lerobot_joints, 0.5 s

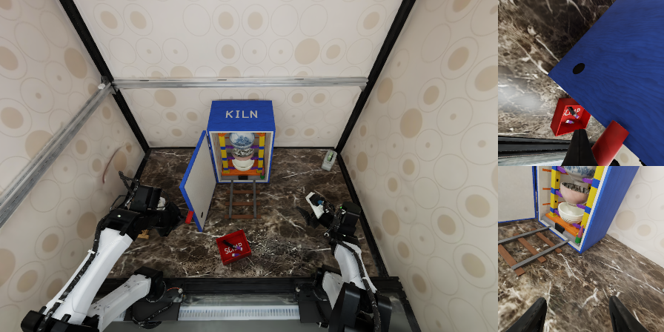R joints -19 52 17 8 -51 -37, 279 -262 163, 78 56 -28, 62 -75 24, 60. L joints -15 51 49 -58 18 -62, 203 203 191, 39 -43 -81, 56 -59 58, 0. Camera -145 -36 907, 64 0 -77, -1 -100 0
{"right_j1.pos": -19.3, "right_j2.pos": 51.7, "right_j3.pos": 16.6, "right_j4.pos": 7.7, "right_j5.pos": -51.3, "right_j6.pos": -37.5, "right_grip.pos": 63, "left_j1.pos": -14.6, "left_j2.pos": 51.2, "left_j3.pos": 49.5, "left_j4.pos": -57.6, "left_j5.pos": 18.4, "left_j6.pos": -62.0, "left_grip.pos": 0}

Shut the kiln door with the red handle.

{"right_j1.pos": -19.3, "right_j2.pos": 51.7, "right_j3.pos": 16.6, "right_j4.pos": 7.7, "right_j5.pos": -51.3, "right_j6.pos": -37.5, "right_grip.pos": 64, "left_j1.pos": -37.5, "left_j2.pos": 52.6, "left_j3.pos": 46.4, "left_j4.pos": -44.5, "left_j5.pos": 6.9, "left_j6.pos": -79.7, "left_grip.pos": 0}
